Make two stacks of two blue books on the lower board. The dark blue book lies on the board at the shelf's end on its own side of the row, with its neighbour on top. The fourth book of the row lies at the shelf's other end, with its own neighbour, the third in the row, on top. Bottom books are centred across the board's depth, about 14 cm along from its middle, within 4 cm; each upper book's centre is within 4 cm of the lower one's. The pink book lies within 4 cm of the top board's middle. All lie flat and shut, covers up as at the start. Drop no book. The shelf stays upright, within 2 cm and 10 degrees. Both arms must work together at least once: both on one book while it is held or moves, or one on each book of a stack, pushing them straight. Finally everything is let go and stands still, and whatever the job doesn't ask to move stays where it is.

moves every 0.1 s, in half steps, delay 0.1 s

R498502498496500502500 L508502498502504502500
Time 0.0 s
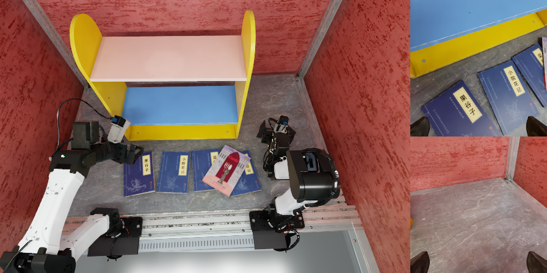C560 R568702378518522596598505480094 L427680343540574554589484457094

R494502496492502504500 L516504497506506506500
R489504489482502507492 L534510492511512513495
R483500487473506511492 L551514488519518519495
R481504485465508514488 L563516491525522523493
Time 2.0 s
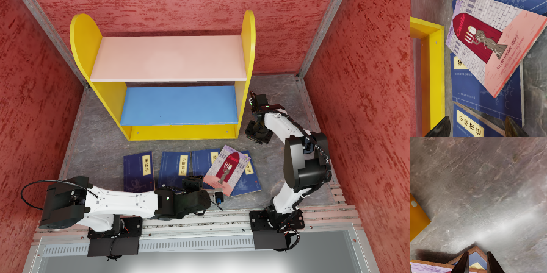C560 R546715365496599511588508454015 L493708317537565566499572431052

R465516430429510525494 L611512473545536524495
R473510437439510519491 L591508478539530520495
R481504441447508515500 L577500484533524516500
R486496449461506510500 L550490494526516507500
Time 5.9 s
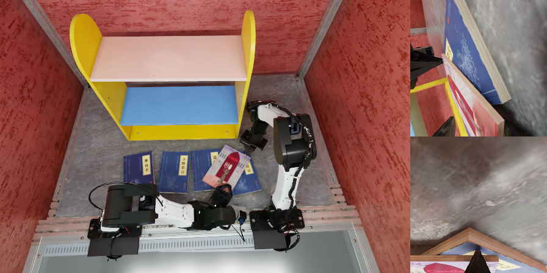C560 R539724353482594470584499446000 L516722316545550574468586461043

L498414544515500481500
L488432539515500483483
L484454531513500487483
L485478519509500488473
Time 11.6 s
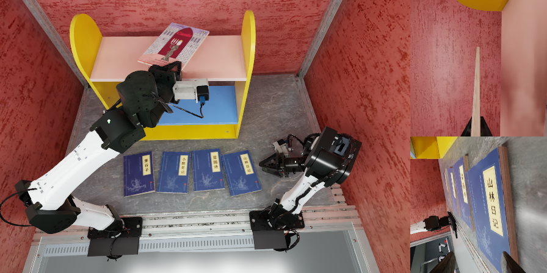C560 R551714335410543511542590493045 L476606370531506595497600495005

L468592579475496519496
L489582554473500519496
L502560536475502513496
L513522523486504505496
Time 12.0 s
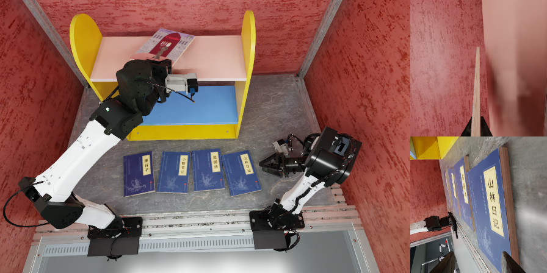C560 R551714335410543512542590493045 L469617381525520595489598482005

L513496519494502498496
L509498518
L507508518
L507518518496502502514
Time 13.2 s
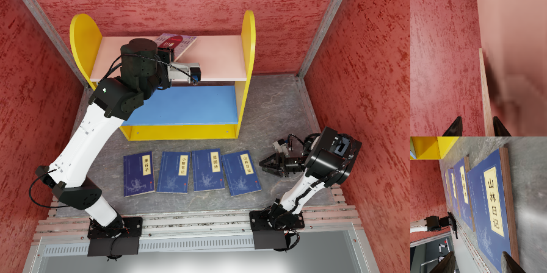C560 R551714335410543512542590494045 L471611384526530592488595472031

L496582494457502520500
L489574475467506516500
L484560461475508513500
L473542437484514509500
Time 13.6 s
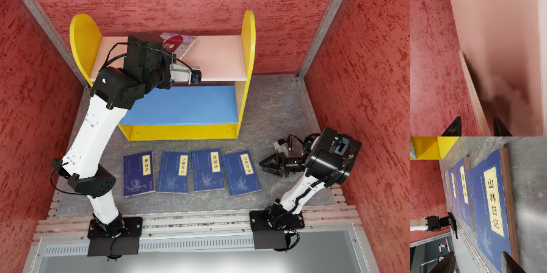C560 R551714335410543512542590494045 L471619383524546585481588457031

L464514414494520504500
L464488408500522500500
L472482417502524500500
L490486451502520500500
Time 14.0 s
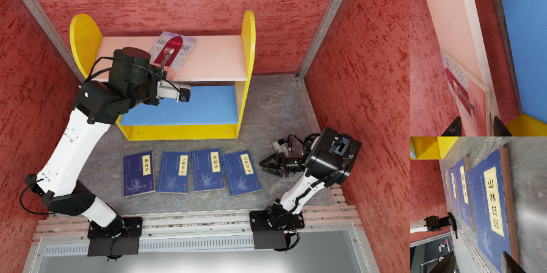C560 R551714335410543512542590494045 L464620370529550581477586455031

L503510474498516504500
L510526495494510508500
L510532502494508508500
L508526502494506508500
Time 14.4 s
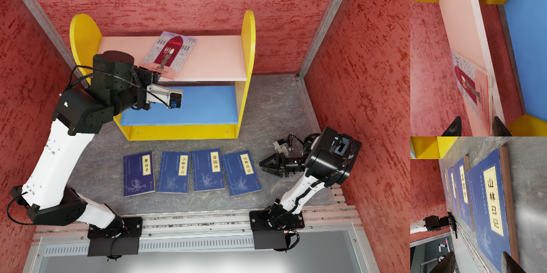C560 R551714335411543511543590494045 L463616365535548581476588458031

L508526502494504508500
L506524504496504506500
L506524504496504506500
L506522504496504506500
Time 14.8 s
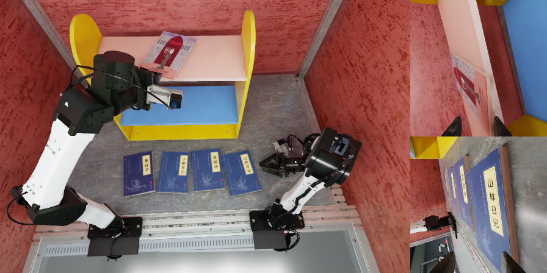C560 R551714335411543511543590494045 L463617365535549580475587458031

L504512502
L502504502
L502504504
L500504504
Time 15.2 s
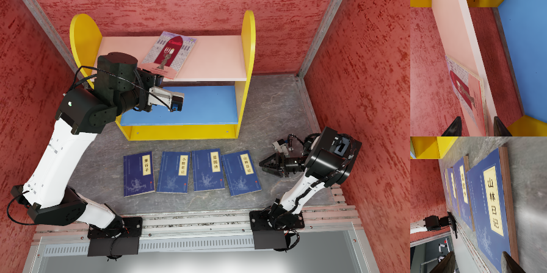C560 R551714335411543511543590494045 L463619365536550579473586457031

L500504504
L500504504
hold
hold
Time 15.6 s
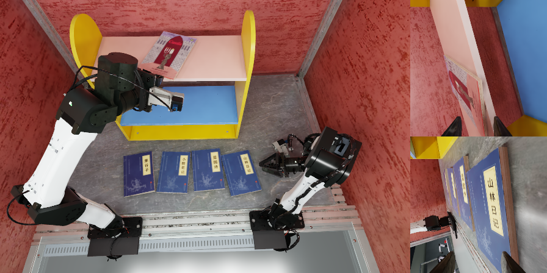C560 R551714335411543511543590494045 L463620365535551579472586457031

hold
R498500500 L508508498498502502500
L514518495496504504500
L531546484492510508506
L547570474487516513506
L564592461483522517509
L572590454485526515506
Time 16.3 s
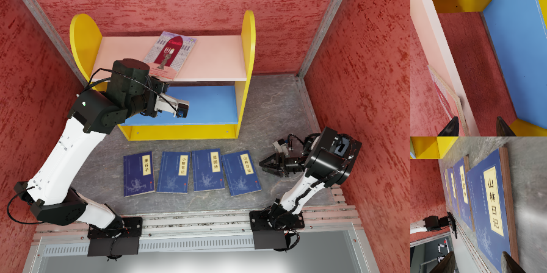C560 R551714335411543512543590494045 L467630364535559573465581452038

L576594454485528515508
L578598454483528515506
L580598454483528515509
L584608456481528517506
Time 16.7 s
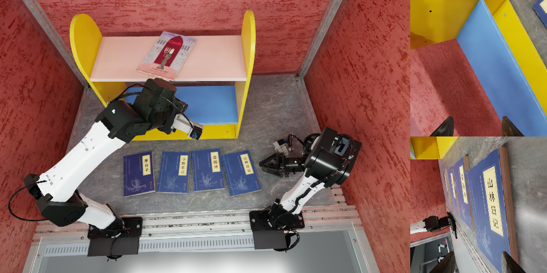C560 R551714335411543512543590494045 L480649356538571559449570450050

L584616454481528519508
L584618454481530519506
L585618450481530519509
L585616450479530519506
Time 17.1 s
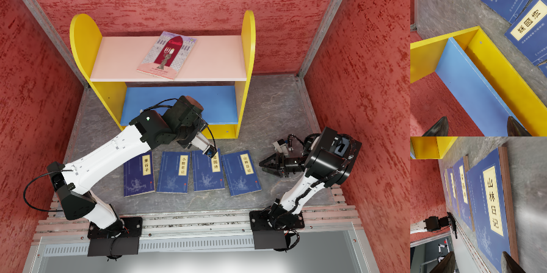C560 R551714335411543512543590494045 L492667350537580547436559450059

L585618448479530519508
L583622446477530521506
L583622442477530521509
L585616442477530519506
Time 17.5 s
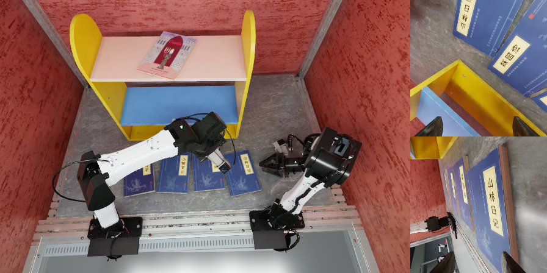C560 R551714335411543512543590494045 L505688343532589532423544454069

L587608442479530517508
L585604442479530517506
L573590446481528515507
L559578449481526515500
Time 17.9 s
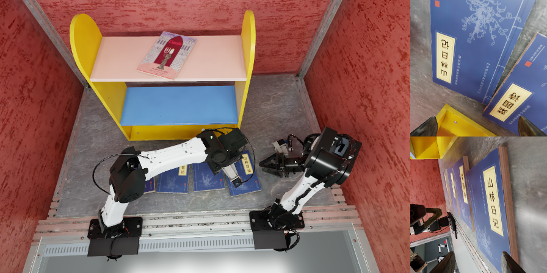C560 R551714335411543512543590494045 L519709336527595518413532461079

L530550457485518513500
L514524465489514511500
L497506470492508510500
L493498474494506508500
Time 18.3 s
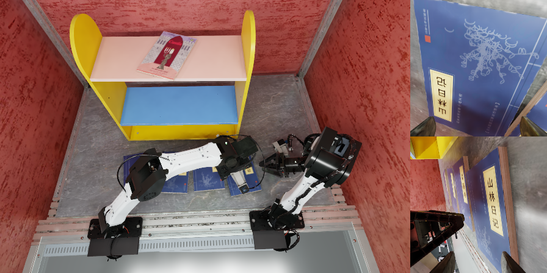C560 R551714335411543512543590494045 L526718333525596511410527466082

L491500476494506508500
L489502475494506510500
L489502475494506510500
L489502477494506510500
L491504480496504508500
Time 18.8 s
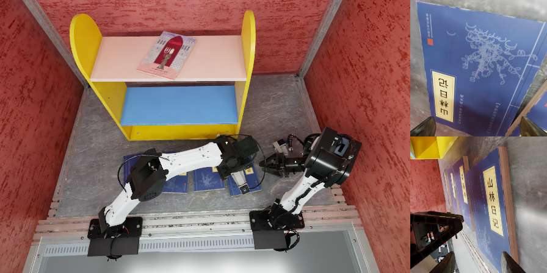C560 R551714335411543512543590494045 L526717332525596510409527467082

L491506486496502506500
L492506492
L494504498
L496504500
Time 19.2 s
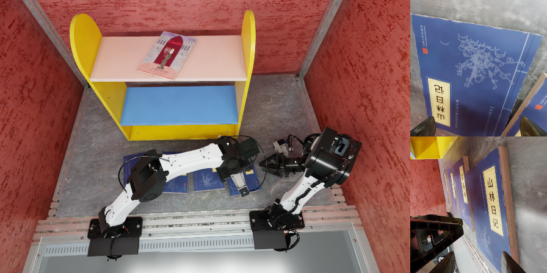C560 R551714335411543512543590494045 L525718330522597508408523468082

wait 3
R500504502 L500506502
R500506504 L498512500
R500516504 L498524500
R500526504 L498534500500502500500
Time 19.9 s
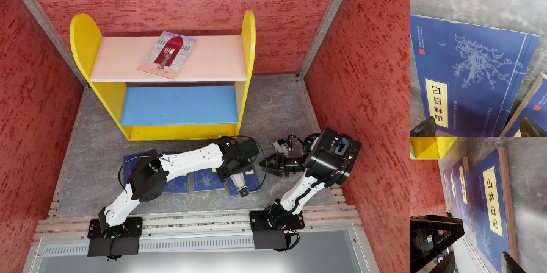C560 R551714335411544512543590494045 L525719330522597507408523468082

R498536502 L502536502
R498544500 L506538502
R498540502 L506534504
R498536502 L504526504
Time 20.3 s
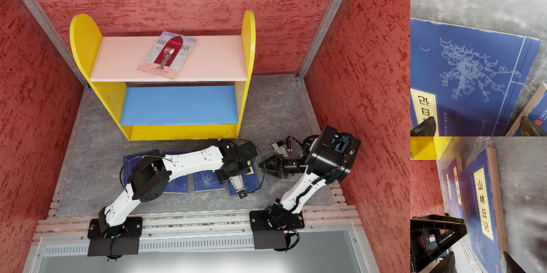C560 R551718335411543512543590494045 L524724329521598507408522468082

R500524502 L504520504
R498518502 L504518502
R498512502 L508516502
R498508500 L512514505
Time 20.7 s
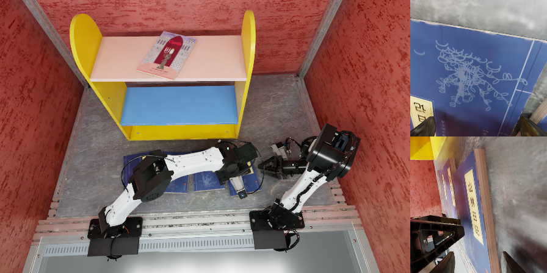C560 R551721335411544513544590495045 L525726330522597507408523469082

R498506498 L520510505
R496506498 L530506507
R498506498 L532506508
L532506506
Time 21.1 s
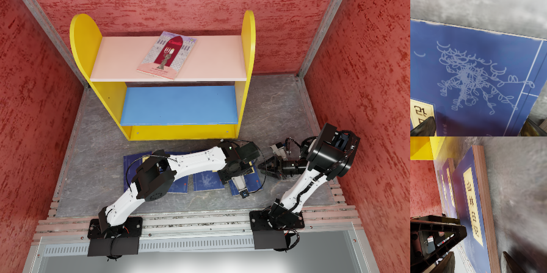C560 R551722335411544512543590494045 L528726331522597507408523469082

R498500500 L526506501
L522506501
R494498494496500502500 L526504501502500494500
R491498488492498504500 L538502504505500486500
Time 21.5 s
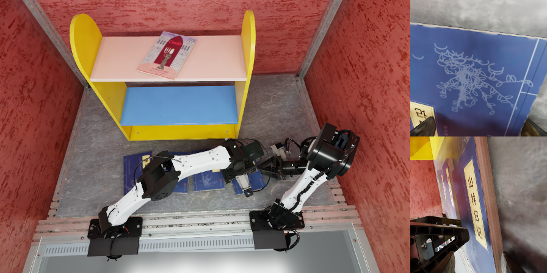C560 R551722335411543512543590494045 L530727332521598507408522469082

R487496483490498504500 L544500504505500482500
R483496477486496505500 L550498504507500480500
R483496477488496505500 L550496504507500480500
R485494477488496505500 L550494506507500480500
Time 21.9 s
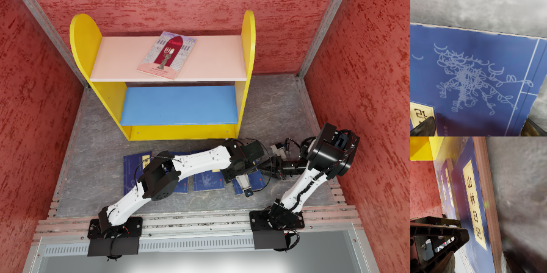C560 R551723335411544512543590493045 L530727332521598507407522469082

R483494477488496505500 L550480506507500480500
R483494477488496505500 L552466507507500478500
R483486479486498507500 L554444507507500478500
R483480481486498509500 L556420509507500476500
R483470483485500511500 L558406511509500472500
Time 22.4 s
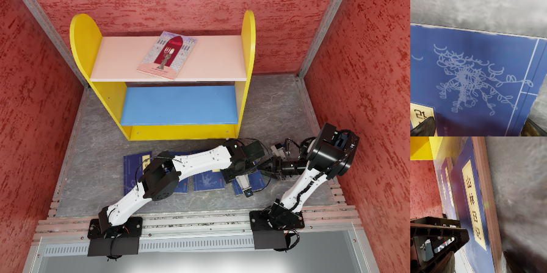C560 R550723335411543512543590493045 L530726331519598506407520469082

R481462483485502513500 L557402513509500470500
R481460483485502513500 L557418513509500470500
R481460485485502513500 L557424513509500470500
R481464485485502513500 L557436513509500470500
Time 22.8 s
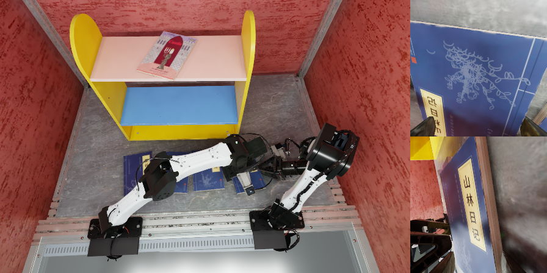C560 R550722335410543512542590492045 L530719331519598506407520469082

R483466485485502513500 L557446513509500470500
R483468485487502513500 L557450513509500470500
R483468485487502513500 L557450513509500470500
R483468485487502513500 L557450513509500470500
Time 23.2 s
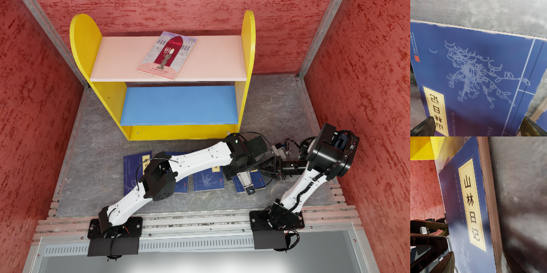C560 R550721334410543511542590492045 L530718331519598506407519469082

R483470487487502511500 L559450513511500471500
R485472487487500511500 L559452513511500471500
R485476487487500511500 L559454513511500471500
R485476487487502511500 L559454515511500471500
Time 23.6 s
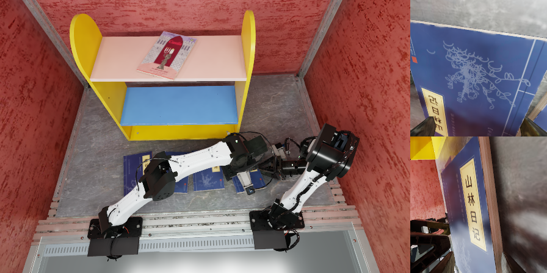C560 R550720334410543511542590492045 L530718331518598505407519469082

R487478487487502511500 L561454515512500469500
R487478487487502511500 L561454515512500469500
R487478487487502511500 L561450515512500469500
R487478487487502511500 L561448515511500471500
R485478487489502511500 L559442515512500469500
R483478489489502511500 L555438515512500469500
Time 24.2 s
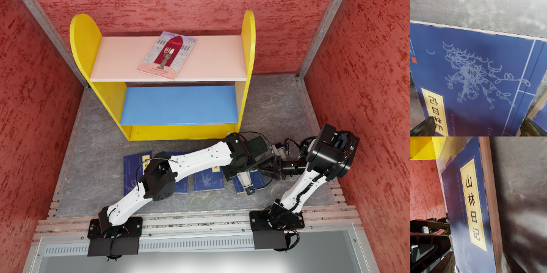C560 R549720334410542511541591491045 L530717331518598505407519469082

R475480489490500509500 L545446516511500471500
R465480488490500509500 L537444516511500471500
R454482490492500510500 L525444517512500469500
R450486494492502510500 L521442521512500465500
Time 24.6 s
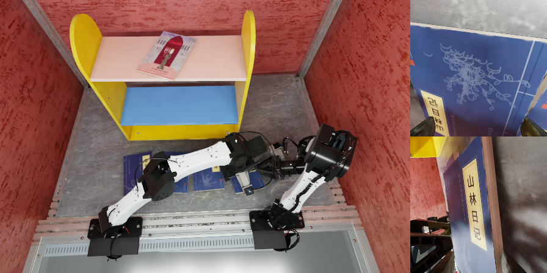C560 R547719333410542509541591491046 L527717330515599504406516469083

R450490500496504510500 L521438527514500463500
R454492506498506508500 L525436529516500459500
R455494510502506506500 L526438535516500459500
R455494512504506506500 L526440535516500459500
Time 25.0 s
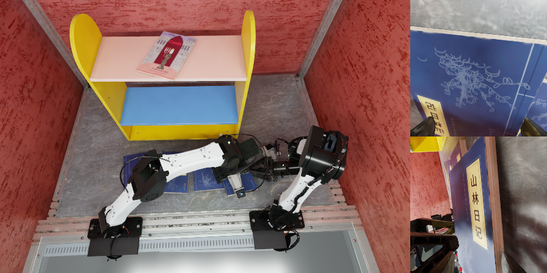C560 R538718331408539506538592490046 L518717327513599503406514469083

R457494514504504506500 L526444537516500459500
R457494516506504508500 L524448537516500459500
R455490518506504508500 L524450537516502459500
R455488520508504508500 L524452537516502459500
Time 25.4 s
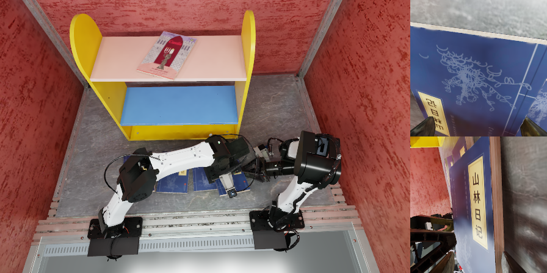C560 R531718330408539504538592490046 L511717327514599503406514469083

R455486524510502508500 L522456535516502461500
R453484528511502513500 L522462533516502461500
R454482530511502513500 L525476529514502463500
R456480532515502515500 L525488527514502463500
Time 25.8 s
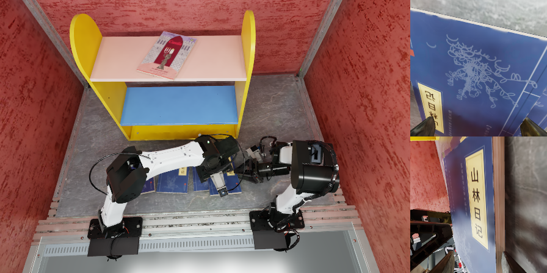C560 R525719329409540501540591490046 L504717329515599504406516469083

R466480538517504513500 L515504525512500469500
R474482543519504511500 L503512520509500474500
R492488548522506505500 L495500514509500482500
R508500548524508497500 L486490509507500488500
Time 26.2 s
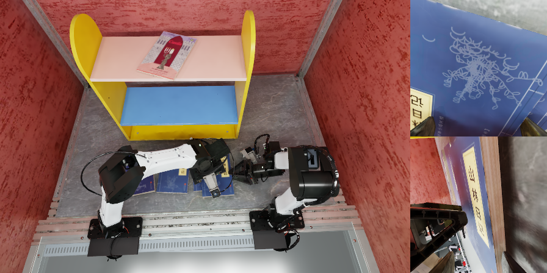C560 R520719328408538500538592487046 L498724329517598505407518468083

R524506541524506493500 L468482500507500488460
R534506536524506493500 L442484491504500492460
R530506534522504493500 L444486491504500492460
R522504533522500493500 L452490494504500492460
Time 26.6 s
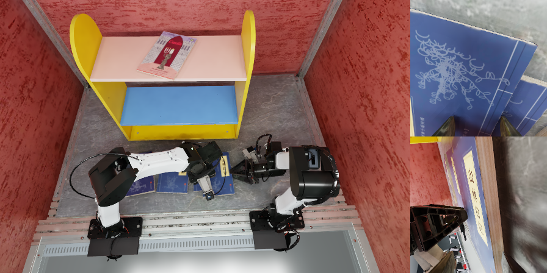C560 R522719329408538503537592487046 L493724327519598506407520469039

R514504535524500493500 L470496499502500496466
R512504537524500493500 L478500501502500498488
R512506539522502493500 L488494503
R512504539522502493500 L488494503
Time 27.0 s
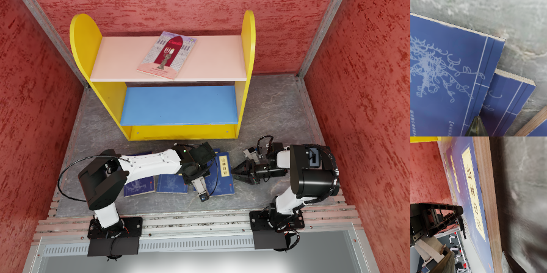C560 R522719328408538502537592487046 L490723326522597507408523469000

R512504537520502493500 L484494501
R509506528518500493500 L484494501
R507508518512500493500 L486496501
R504508508506500494500 L492496502
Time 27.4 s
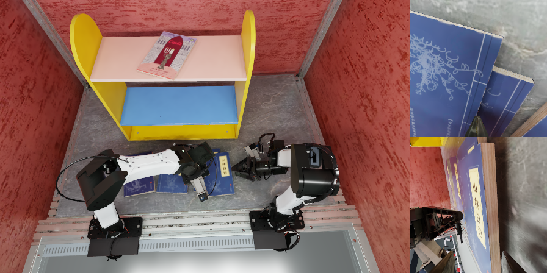C560 R523719332408539506538592494046 L489723327522597507408524469000

R502506504 L494500500
L496502498
L496502498
hold
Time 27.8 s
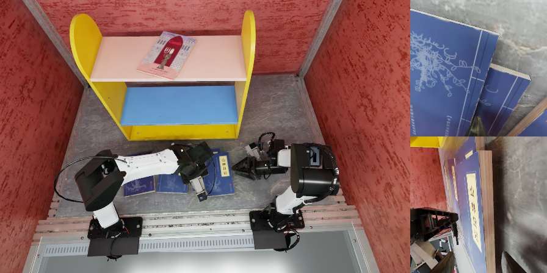C560 R524720333409540507540591497046 L488723327522597507408524469000

hold
hold
hold
hold
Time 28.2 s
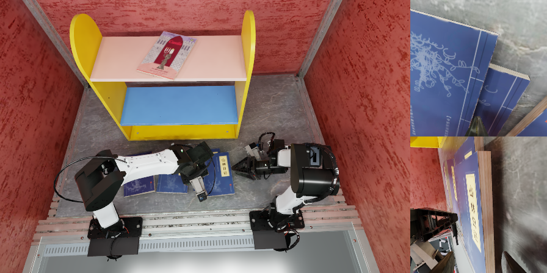C560 R524720333409541507540591496046 L488723327522597507408524469000

hold
R498498492 L496502498
R497498488 L492506496
R497504482500500506500 L492512494
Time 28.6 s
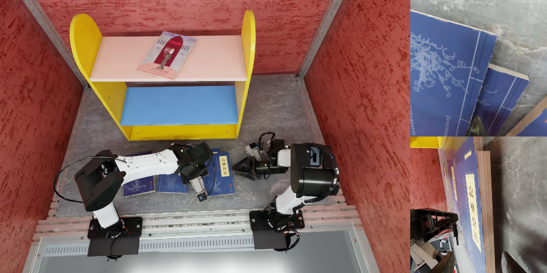C560 R524720333409541507540591495046 L488723326522597507408523469000

R495510478502502510500 L496518496
R497512484504500510500 L506516500
R496508492503500512500 L512512503
R496498502505500512500 L514508505
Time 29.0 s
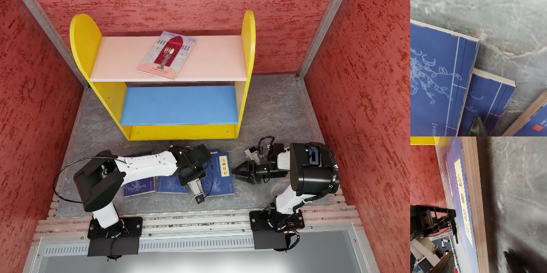C560 R524723330408539506539592493046 L486725325521598507407522469000

R496496502508500508500 L512508503
R484496499506500504500 L510508502
R472496495504500504500 L508510500
R462496494 L506510500
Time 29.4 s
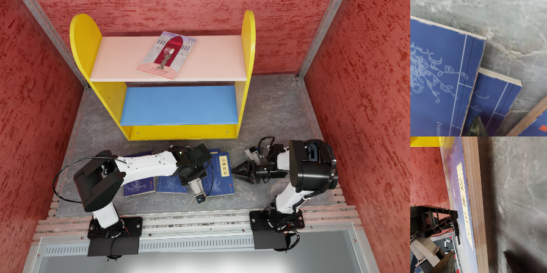C560 R523723330407537507536593494046 L487725326522597507408524469000

R458496498 L504510500
R466492508 L500510500
R475488515506506498500 L498508500
R481476517510506495500
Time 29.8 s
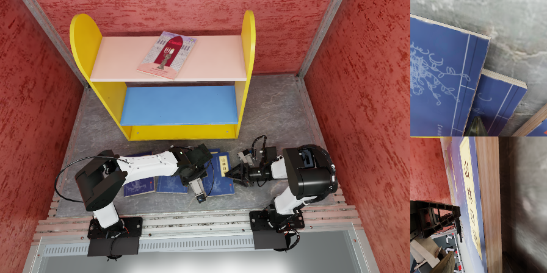C560 R516723327407536504535593493046 L487726326523597508408524469000

R481466515512504493500
R478454509514502493500
R478454505512502491500
R480464501506502490490
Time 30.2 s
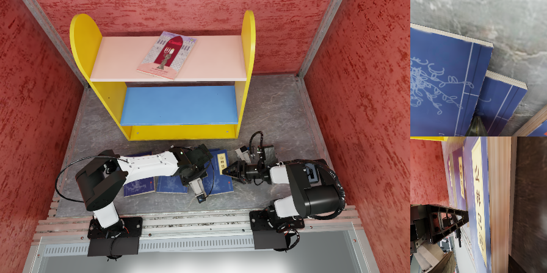C560 R513717329408539508539592499046 L487726326522597508408523469000

R486474501504502490490
R494490504502502494475 L504498500
R500498510504502496481 L502496500
R501502512506500498479 L490492492
